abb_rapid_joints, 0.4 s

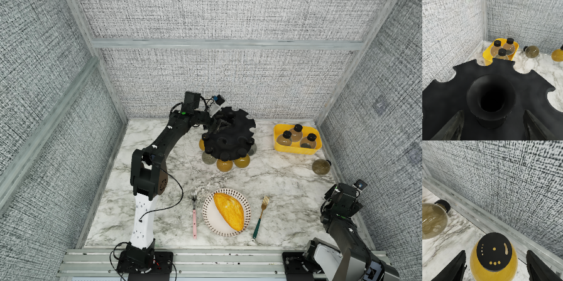R joints -26 55 11 14 25 13, 226 -491 106, 53 -72 -44, -80 -60 1, 67. L joints -18 126 118 -27 48 26, 509 3 254, 29 -88 -39, -95 -32 3, 67. Camera -126 66 888, 63 0 -77, 0 -100 0
T_ROB_R: MoveAbsJ [-25.5,54.6,11.1,14.1,25.0,13.0], vmax, fine, tool0;
T_ROB_R: g_MoveTo 67.4;
T_ROB_L: MoveAbsJ [-17.9,126.0,117.6,-26.6,47.7,25.7], vmax, fine, tool0;
T_ROB_L: g_MoveTo 66.8;

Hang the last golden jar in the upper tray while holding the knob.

T_ROB_R: MoveAbsJ [-27.2,61.3,9.0,25.6,22.7,11.6], vmax, fine, tool0;
T_ROB_R: g_MoveTo 67.8;
T_ROB_L: MoveAbsJ [-19.2,128.8,121.4,-25.8,45.3,23.9], vmax, fine, tool0;
T_ROB_L: g_MoveTo 67.6;
